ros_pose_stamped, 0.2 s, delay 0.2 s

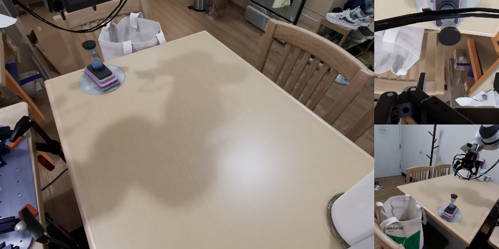R 413 283 261, -9 54 -84, -99 -16 0, 88. Camera 372 -423 533, 31 55 -78, 87 -49 -1
pose: {position: {x: 0.4130, y: 0.2832, z: 0.2607}, orientation: {x: -0.732, y: 0.620, z: 0.216, w: 0.183}}
gripper: {position: 0.0875}

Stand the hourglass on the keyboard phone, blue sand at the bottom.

finished: true
